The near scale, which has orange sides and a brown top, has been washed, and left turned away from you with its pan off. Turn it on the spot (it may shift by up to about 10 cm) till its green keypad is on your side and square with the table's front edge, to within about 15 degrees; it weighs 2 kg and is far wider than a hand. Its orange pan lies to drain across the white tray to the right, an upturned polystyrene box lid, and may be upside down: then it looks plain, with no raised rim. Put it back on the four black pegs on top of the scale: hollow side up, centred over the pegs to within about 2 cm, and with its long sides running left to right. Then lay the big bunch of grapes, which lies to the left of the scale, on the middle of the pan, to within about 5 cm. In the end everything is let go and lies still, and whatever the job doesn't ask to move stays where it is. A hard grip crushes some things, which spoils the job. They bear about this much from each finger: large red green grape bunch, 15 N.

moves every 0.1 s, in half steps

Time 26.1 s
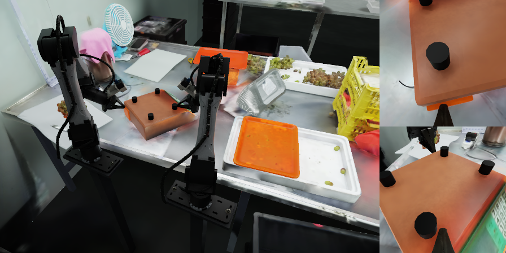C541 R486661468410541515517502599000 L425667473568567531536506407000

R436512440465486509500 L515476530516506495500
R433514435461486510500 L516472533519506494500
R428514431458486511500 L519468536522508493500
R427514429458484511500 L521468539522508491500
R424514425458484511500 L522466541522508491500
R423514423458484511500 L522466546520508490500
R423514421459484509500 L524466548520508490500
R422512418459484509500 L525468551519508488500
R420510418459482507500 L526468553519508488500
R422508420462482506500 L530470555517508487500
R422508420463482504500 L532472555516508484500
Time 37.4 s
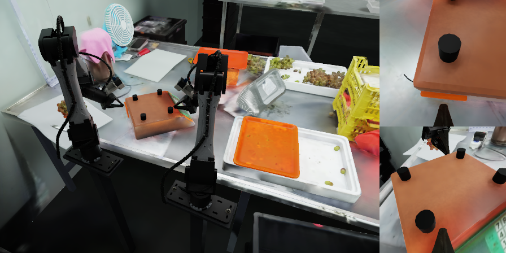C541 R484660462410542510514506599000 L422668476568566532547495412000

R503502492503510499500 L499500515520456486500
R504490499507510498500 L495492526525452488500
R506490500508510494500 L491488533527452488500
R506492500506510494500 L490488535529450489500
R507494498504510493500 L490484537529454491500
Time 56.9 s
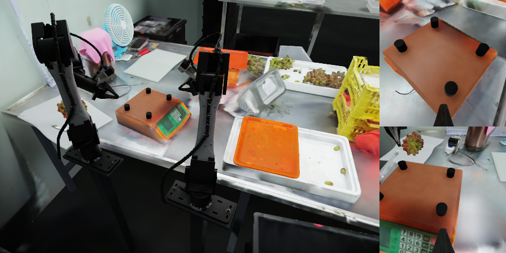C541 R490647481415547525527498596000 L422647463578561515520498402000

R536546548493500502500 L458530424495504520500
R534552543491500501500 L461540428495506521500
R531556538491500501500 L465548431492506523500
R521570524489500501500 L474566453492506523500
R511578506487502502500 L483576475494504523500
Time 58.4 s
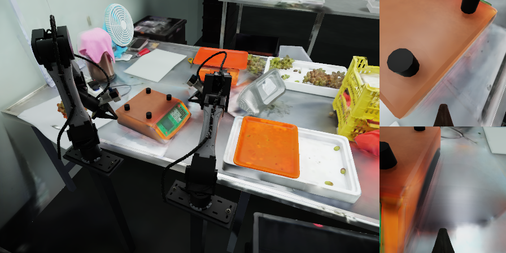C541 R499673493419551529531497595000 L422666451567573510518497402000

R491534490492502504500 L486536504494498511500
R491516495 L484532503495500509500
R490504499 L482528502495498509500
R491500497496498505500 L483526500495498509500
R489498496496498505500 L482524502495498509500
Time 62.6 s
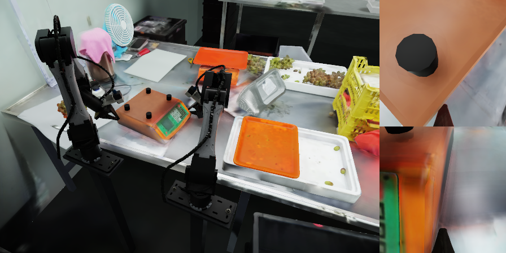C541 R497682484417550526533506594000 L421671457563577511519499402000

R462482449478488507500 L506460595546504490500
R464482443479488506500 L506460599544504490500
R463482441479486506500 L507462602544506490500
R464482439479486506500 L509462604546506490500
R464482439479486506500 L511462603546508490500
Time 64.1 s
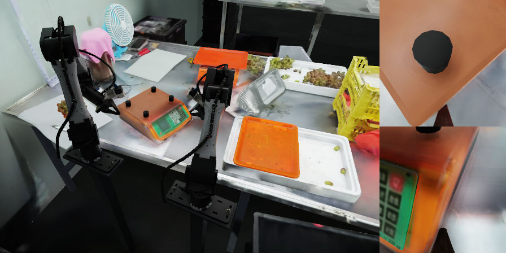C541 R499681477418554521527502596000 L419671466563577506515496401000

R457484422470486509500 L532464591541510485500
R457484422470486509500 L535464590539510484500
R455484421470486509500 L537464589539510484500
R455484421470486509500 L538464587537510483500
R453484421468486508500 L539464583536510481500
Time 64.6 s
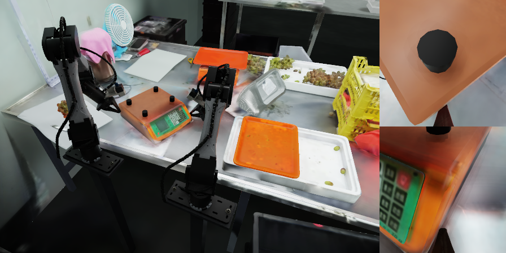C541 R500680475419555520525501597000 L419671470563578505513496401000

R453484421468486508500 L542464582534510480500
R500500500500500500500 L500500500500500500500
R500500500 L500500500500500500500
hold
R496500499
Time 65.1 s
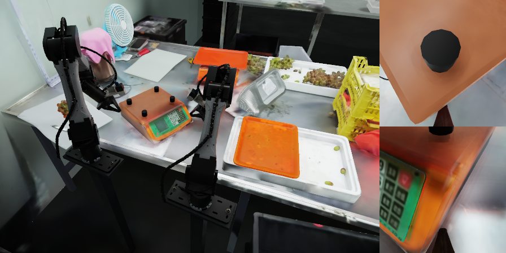C541 R501680474419555520524501597000 L419671471563578504513495401000

R495500496
R495500496
R495488496497496501500 L505502498506504500500
R496476499496496499500 L508506494508508501500
R487478489491494501500 L514496509513506498500
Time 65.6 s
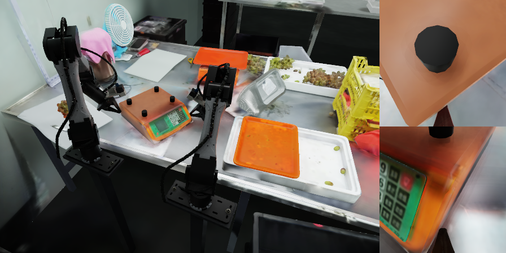C541 R501679474419555519524502597000 L419672471563578505512497401000

R476486477486492504500 L517486525521506494500
R470494471485492506500 L517478536523504493500
R464496464480492508500 L521474543527506490500
R461496459480492510500 L524470546529506489500
R460498457478490509500 L525468551530506487500
R457498453475490511500 L527466556532506486500
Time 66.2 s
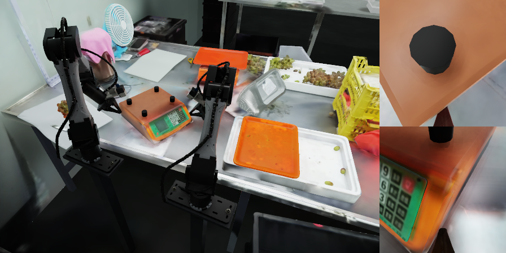C541 R500678474419555519524503597000 L420673470562578505512498401000

R452498450473490512500 L529464558535506484500
R449498446470490513500 L531460563537506485500
R445500443468490512500 L532458566539506484500
R445500439468490514500 L533456570542506483500
R442500436465488516500 L535452576544508481500
R443500432466488514500 L537452578543508481500
R442498429466488514500 L538452581543508481500
R443498426466486514500 L539454583543508481500
R442498421466486514500 L540454586541510480500
R444498417464486513500 L543454591541510480500
R443496413464486513500 L546454594539510479500
R443496413464484511500 L549454586536510476500
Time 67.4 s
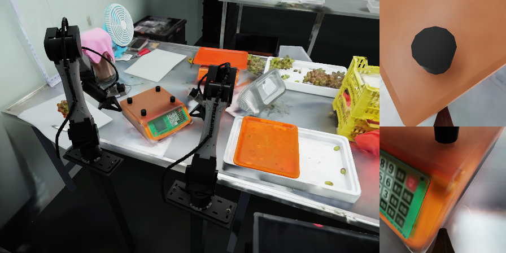C541 R501678472418554518523503597000 L420672474562578507510501401000

R443496413465484509500 L551456581532510475500
R444494415466484507500 L554458576530512474500
R443494413466484507500 L556460572528512474500
R444494415468484506500 L558460571526512473500
R444492417468484506500 L560462565524512472500
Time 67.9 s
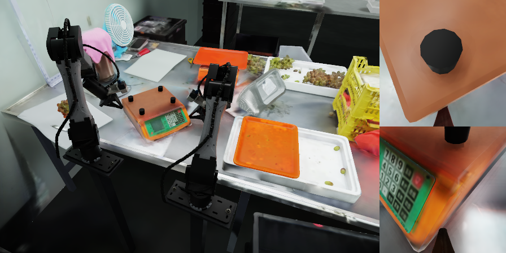C541 R500678468418555516521504598000 L420672479562578507509502400000

R443492419470484507500 L563462562522512472500
R445490420471484505500 L565464558522512474500
R445490420471482505500 L568464555520512473500
R444490424473482505500 L569466553520512473500
R444488424473484505500 L570468549518512472500
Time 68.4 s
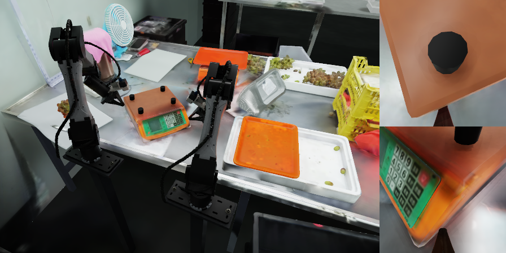C541 R500678464418556514520505598000 L421671483563577507507503400000

R444488424473484505500 L572468548516512472500
R444488424475484506500 L575470547514512471500
R444488428475484506500 L576470543513512468500
R500500500500500500500 L500500500500500500500
R500500500 L500500500500500500500
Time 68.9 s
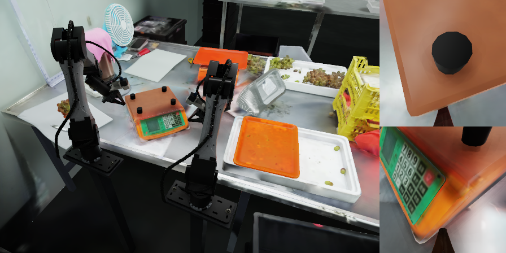C541 R499678461418556512519505598000 L421672485563577506506503400000

L504500495
R496500499 L504496499
R496500499 L504494499
R496500499 L504494499
R496500499 L505494498
R497496497503496492500 L506494494494502498500
R497492497505492485500 L508494490486504497500
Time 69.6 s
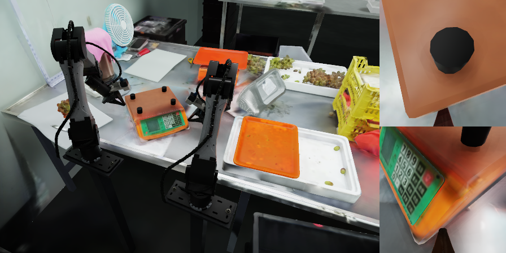C541 R499678462418556513519505598000 L421672485563577507506504400000

R487492489501492490500 L515490499492504493500
R477490480496490492500 L523486506497506490500
R470490475492490497500 L532486511503506486500
R462490468487490502500 L538482517506506483500
R460488463484490503500 L542480521508506482500
R455488459484488505500 L545478522509506480500
R452488456482488504500 L549476525512506479500
R449488453479488506500 L552472528512508477500
R445488450478488507500 L555470530513508475500
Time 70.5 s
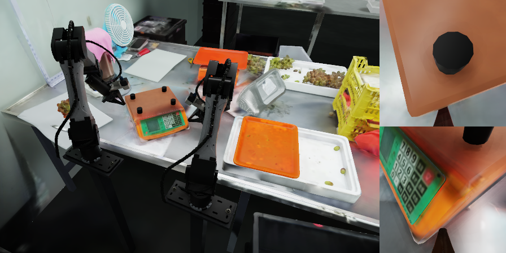C541 R499678462419558513518504598000 L421671485563577505506501400000

R442486446476486509500 L557468532515508474500
R440486446476486509500 L560466533516508472500
R439486443473486510500 L562466534519508470500
R437486438473486510500 L565464537517508470500
R435484436473486510500 L569464540517510470500
R434484429474484508500 L574464544515510469500
R434484429476484509500 L577468546514510467500
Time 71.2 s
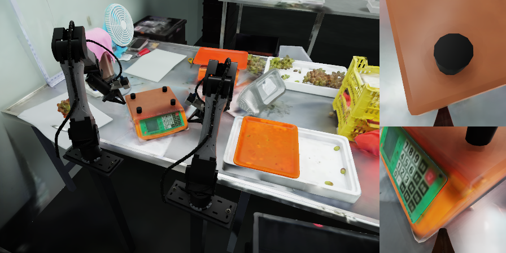C541 R499678460419558512518505598000 L422671486563577505505502400000

R500500500500500500500 L500500500500500500500
R500500500 L500500500
R499502510 L504500495
R497502509 L503496499
R497502509 L501492504
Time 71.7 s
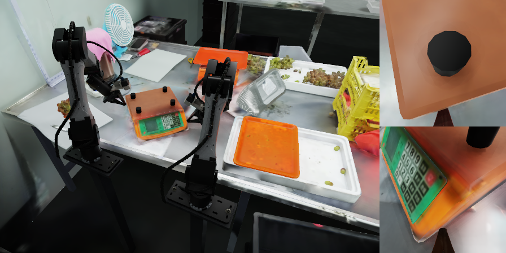C541 R498677460419558512518504598000 L422672486563577504505501400000

R498502506 L501492504
R501502504 L501492504
R501502504 L501492504
L501492504
L501492504
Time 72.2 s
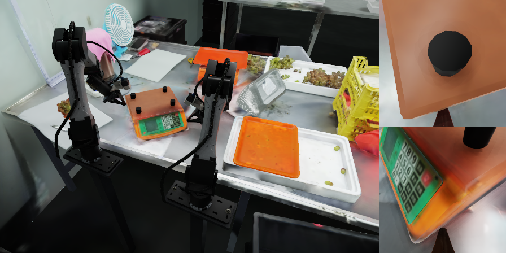C541 R498678461419558512517504598000 L422672486563577504506501400000

L501492503
L501494503
L502496501
hold
hold
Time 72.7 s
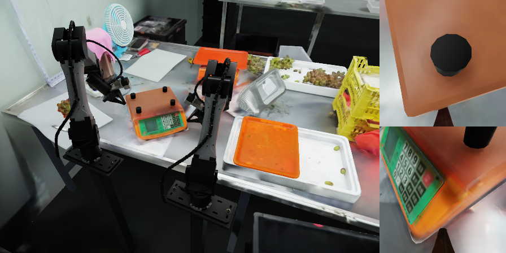C541 R498678460419558511517505598000 L422671486562578505505502400000

hold
R498500506503496497500 L504500495496496494500
R497500509508494496500 L506500489492492493500
R487498502503494499500 L517492500498494489500
R477496488497494503500 L527484507504498482500
R474496483494494506500 L533478514507500479500
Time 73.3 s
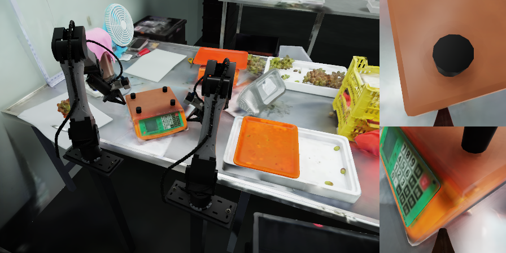C541 R498677462419558511516503599000 L422671486562578506508501400000

R469494479491494508500 L538472517510502478500
R466494476490494509500 L542470519510502476500
R464492475489494509500 L545468522513502475500
R461492472488494511500 L549464523513502473500
R457492471487494513500 L550462526516504472500
R456490468485492512500 L554458527517504470500
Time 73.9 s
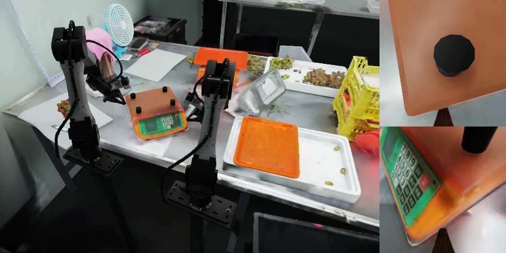C541 R498677462419558511516503599000 L422671486562578506509501400000

R453490465485492514500 L558456528517506468500
R451488464484492516500 L562454530518506466500
R448488461482492515500 L563450532521506465500
R448488461482492515500 L566450535519506464500
R447486458482492515500 L567450538519508462500
R447486457482492515500 L569452539519508462500
R448486455484492516500 L572452542517508462500
R447486452485492514500 L573450546517508462500
R445486450485490514500 L575452547515510461500
R447486450486490510500 L573458540514510460500
R447484452487490508500 L571464533509508461500
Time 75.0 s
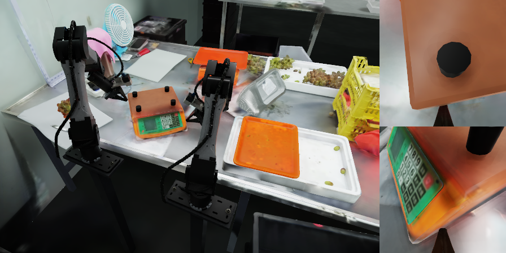C541 R497677460418556511516504599000 L424669490564576509508505400000

R449484453487490508500 L571468528507508462500
R449484453487488508500 L573470527507508462500
R449486453485488507500 L573472527506510464500
R447486452485488506500 L574474525506510464500
R447484450485490506500 L576476526506510464500
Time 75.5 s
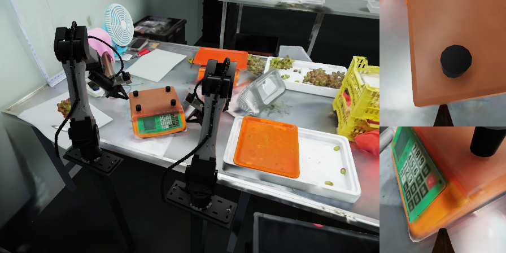C541 R497677459418556511516504599000 L425668493566575509508505400000

R447486450487488506500 L576478524504510463500
R447486450487488506500 L576478524504510463500
R447486452485488506500 L577482522502510465500
R447486452487488506500 L578482520503510465500
R447486452488488504500 L580484519502510465500
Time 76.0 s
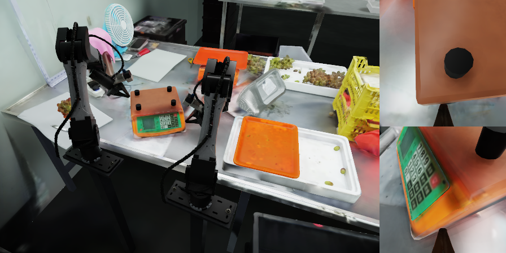C541 R496677458418556511516503599000 L426667495568573509507505400000

R447486452488488504500 L581486517501512466500
R447486452488488504500 L581488517501512466500
R447486452488488504500 L580490513501512466500
R447486452488488504500 L579490510498512468500
R446486454487488506500 L581492511498512468500
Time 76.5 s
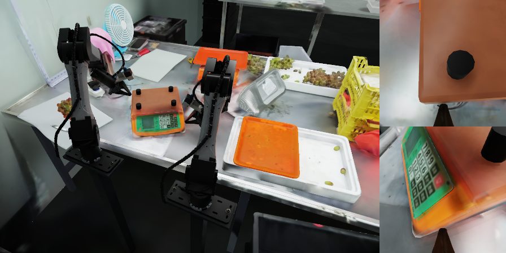C541 R496676457419557511515502599000 L427666498570571509507506400000

R446486454487488506500 L582492509498512468500
R446486454488488504500 L582494507498512468500
R446486454488488504500 L582496507496512469500
R446486454490488505500 L585498506496512469500
R446488454490488505500 L583498503496512469500
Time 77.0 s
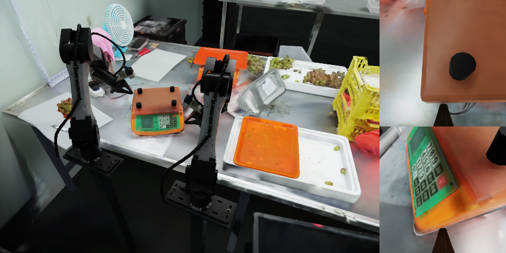C541 R496676455419558511515502599000 L429665500572569509507506400000

R446486454490488505500 L584500501495512471500
R445486456490488505500 L584500501493512470500
R445488456487488506500 L586502502493514470500
R445488456490488505500 L587502500493514470500
R445488456490488505500 L587504498493514470500
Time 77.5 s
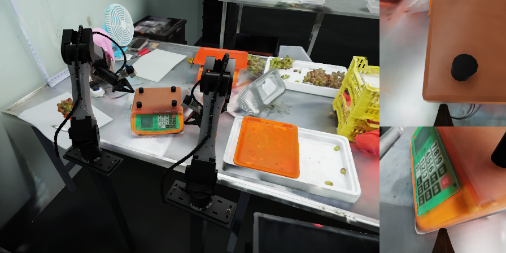C541 R495676454419558511515501599000 L431665503573568509506506400000

R445488456490488505500 L588506496493514470500
R450490460490490503500 L580510496490512473500
R454494461491490501500 L572516493489512477500
R461496466492490499500 L561522489489510483500
R467500467491492497500 L553528487488508485500
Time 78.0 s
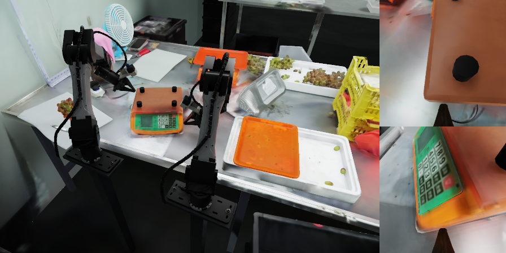C541 R495676453420559511514500599000 L432664504574566508506505400000

R471500469491492495500 L547532486489508490500
R474502470491492495500 L541534486489508490500
R478504471492492493500 L537538485488508492500
R481506475492494491500 L532540486489506496500
R486508474492494491500 L528544486488506498500
R487508476493494489500 L524546485488506498500
R487506476492494491500 L524546485488506498500
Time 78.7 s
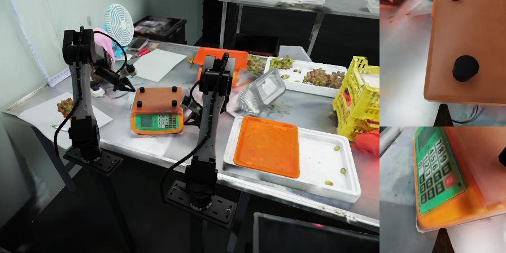C541 R495676453421560511514500599000 L432664504574566508506505400000

R486504478494494492500 L524546485488506498500
R486504478494494494500 L526546486488506498500
R486502478494494494500 L524546485488506498500
R486502478494494494500 L526546486488506498500
R486502480496496494500 L524546485488506498500
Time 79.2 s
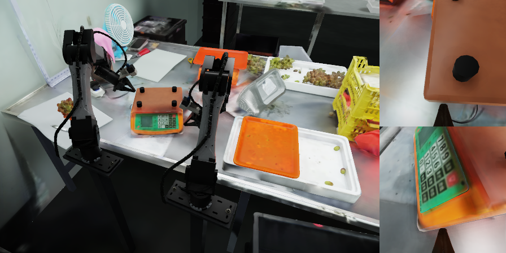C541 R495677453422562510513501599000 L432664504574566508506505400000

R487500483495496496500 L526546486488506498500
R487500483494498500500 L524542485488506498500
R486500485493498502500 L524536485488506498500
R487500487492498504500 L523530482491506497500
R487498487494498504500 L523526482491504497500
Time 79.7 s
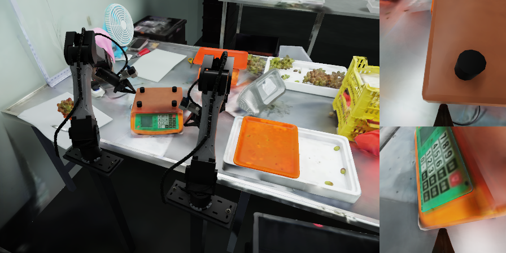C541 R495677452424564510512499599000 L432667504574567507506504400000

R487498487494498504500 L521524482491504497500
R487500487494498504500 L521522482491504497500
R487500487494498504500 L521522482492504497500
R487498487494498504500 L521522482491504497500
R487498487494498504500 L521522482491504497500
R487498487494498504500 L523522482491504497500
R487500487494498504500 L521522482492504497500
R487500487494498504500 L521522482492504497500
R487498487494498504500 L521522482492504497500
R487498487494498504500 L521522482492506497500
R493502496495500502500 L512532483491504501500
R498504506496500501500 L501542484490502505500
R487500502494500504500 L515534486492504499500
R477494499493498508500 L532522488494506494500
R472492497494498513500 L538506488495506490500
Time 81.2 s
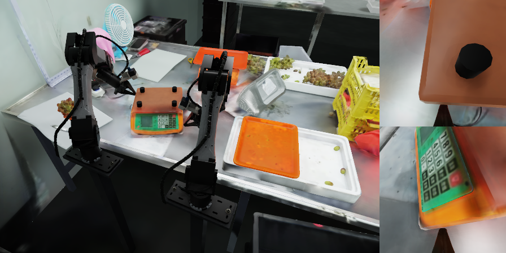C541 R495677452425565509512501599000 L432670504574567506506503400000

R466490495495498515500 L546498488496508486500
R462488493494496517500 L548496489497508484500
R460488493494496519500 L553494488498508482500
R456486491494496519500 L556490490498508482500
R455484491493496521500 L561488489498510480500
R451482489492496523500 L565486490499510478500
R449482489492496523500 L569482490500510477500
R445480488492494525500 L571480490498510474500
R444478485492494525500 L575478490498512474500
R443478487493494525500 L577478490498512474500
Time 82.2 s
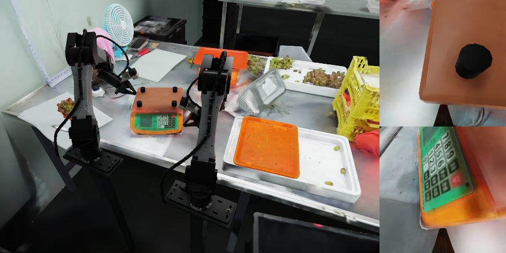C541 R494677451424565507512503599000 L433669505574567507505505400000

R446480490496496524500 L576480488495510473500
R448480491499496523500 L574480487492510474500
R448480493499496521500 L575480485490510473500
R449480493501496522500 L577482486490512473500
R451480494502494520500 L575482484490512473500
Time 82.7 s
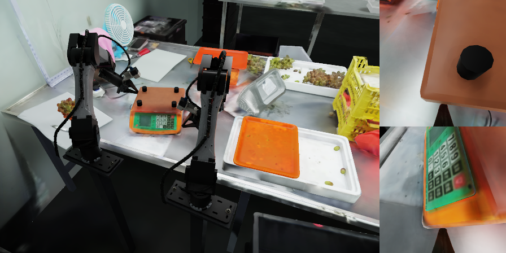C541 R493676449423564505511505599000 L435669507576565507504506400000

R451480496504494518500 L574482481488510475500
R453480496505494516500 L576482482488510475500
R453482496505494516500 L577484480488512475500
R452482498505494516500 L577484480488512475500
R455482502507496517500 L575484477487512476500
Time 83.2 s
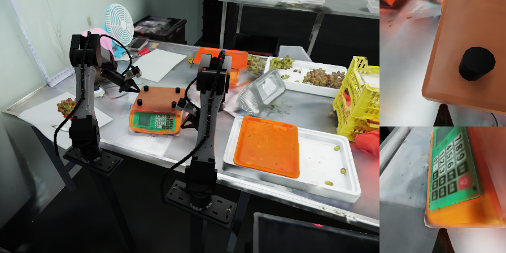C541 R492676447423564504510507599000 L437669509577563506503506400000

R500500500500500500500 L500500500500500500500
R500500500 L500500500
L496500492
L496500492
L496500492
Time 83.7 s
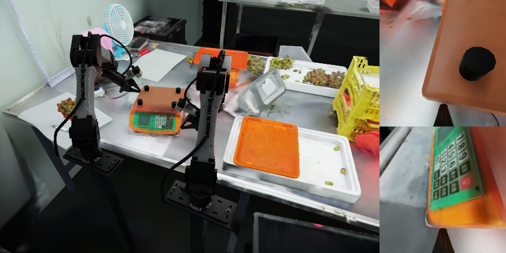C541 R492676447424564504510507599000 L438669510577563506503506400000

L496498492
L496498492
R499500508503500499500 L497506490494502500500
R500502513507500498500 L496512488489502501500
R500502517510500495500 L496520486485502501500
R501504522513500494500 L495528484482502504500
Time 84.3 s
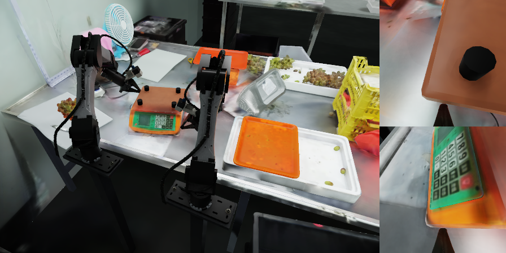C541 R492676447424565504511507599000 L438669509578563505503504400000

R491500520511500498500 L510520482484502499500
R481496519512498502500 L525510481487504494500
R475492517513498506500 L534500480489506490500
R471488517512496508500 L541496478489506488500
R469488517511494510500 L545494479490508486500
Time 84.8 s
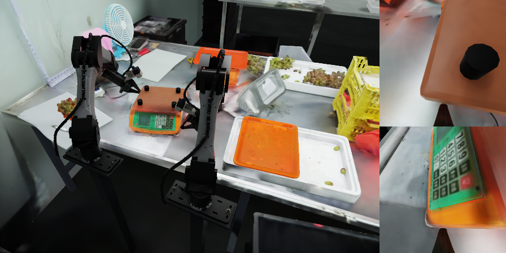C541 R492676447425566504512507599000 L438670509578563504503503400000

R465486516511494512500 L548492478488508485500
R463484515513494513500 L552490478489508483500
R461482514512494515500 L556488477489508482500
R457482515512494515500 L561486476489510482500
R455480514511492517500 L563482475490510480500
R453478514511492517500 L568480475489510477500
R451476513511492518500 L572478474489510475500
R449476512511492518500 L574478475489512475500
R447476512512492519500 L578478476489512475500
R448476510513492517500 L582478477488512475500
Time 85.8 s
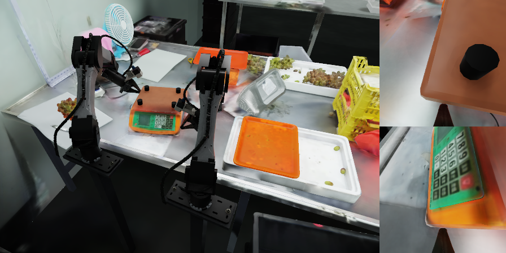C541 R491676446425566504511507599000 L438670510578563504502503400000

R448476510513492517500 L582478477488512475500
R450476510513492517500 L580480477486512474500
R451476513513492517500 L581480475484512473500
R455476514516494516500 L579482472483512475500
R455476514516494516500 L580482470483510475500
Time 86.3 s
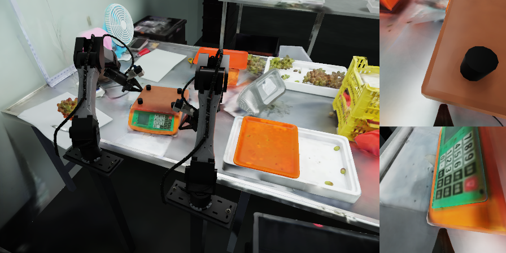C541 R490676445425566503510507599000 L440670512579561503501505400000

R457476515516494516500 L578484470482510477500
R458476517516494516500 L579484468481510476500
R458476517516494516500 L578486470481512476500
R460478518516494514500 L579488468481512476500
R459476520518494515500 L579488468480512478500
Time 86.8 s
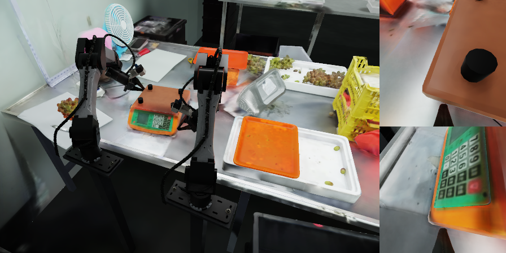C541 R488676444425566502509507599000 L442669513580559503500505400000

R461478521518494515500 L577490465480512478500
R463476521519494513500 L577490465477512480500
R464476524519494513500 L578490463477512480500
R466478524519496513500 L578492463477512480500
R500500500500500500500 L500500500500500500500
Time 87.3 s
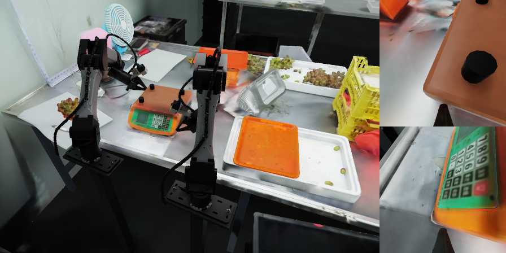C541 R487676442425566500508509599000 L445669514582557502499505400000

R500500500 L500500500
hold
L503498497
R501496509 L503498497
R502494511 L503496497
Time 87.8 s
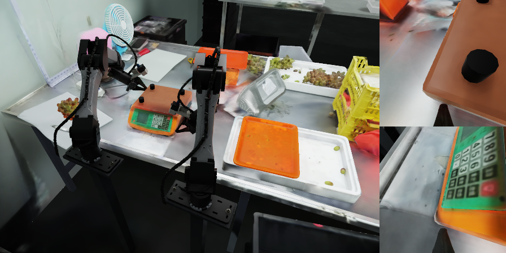C541 R486676441425566498507511599000 L445669514582557502499505400000

R502494511 L503496497
R520468498 L492462499496500501514
R539440486 L480428502496498501506
R563410471 L490384492486492504506
R587388468506506500500 L501350479479484506500
R605402472508516501500 L521350469478478507508
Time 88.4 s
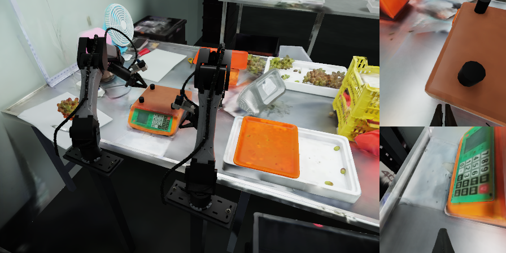C541 R492665437424565500508510599000 L446661513580560500502497400007

R603424470506520500500 L543358455478474507506
R597446470504520501500 L548392453480472510500
R567466477502514501500 L512442483486474510500
R571472484504516499500 L501474498489472513500
R579470487507522498500 L501488496492470516500
